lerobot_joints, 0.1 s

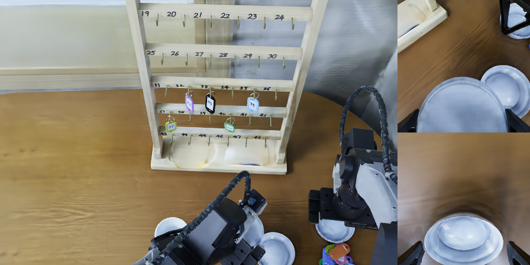R joints -7 109 73 -54 0 0, 334 -269 28, -2 0 -100, -12 -99 0, 93. L joints -45 97 50 -2 0 0, 299 -69 62, 46 -47 -75, -71 -70 0, 93. Camera -2 -2 947, 51 2 -86, 1 -100 -2
{"right_j1.pos": -6.6, "right_j2.pos": 109.2, "right_j3.pos": 72.8, "right_j4.pos": -54.5, "right_j5.pos": 0.0, "right_j6.pos": 0.2, "right_grip.pos": 100, "left_j1.pos": -44.6, "left_j2.pos": 96.7, "left_j3.pos": 50.1, "left_j4.pos": -1.9, "left_j5.pos": 0.3, "left_j6.pos": 0.3, "left_grip.pos": 99}

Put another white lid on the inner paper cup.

{"right_j1.pos": -6.6, "right_j2.pos": 109.2, "right_j3.pos": 72.8, "right_j4.pos": -54.5, "right_j5.pos": 0.0, "right_j6.pos": 0.2, "right_grip.pos": 100, "left_j1.pos": -44.5, "left_j2.pos": 96.5, "left_j3.pos": 50.1, "left_j4.pos": -0.7, "left_j5.pos": 0.2, "left_j6.pos": 0.5, "left_grip.pos": 100}
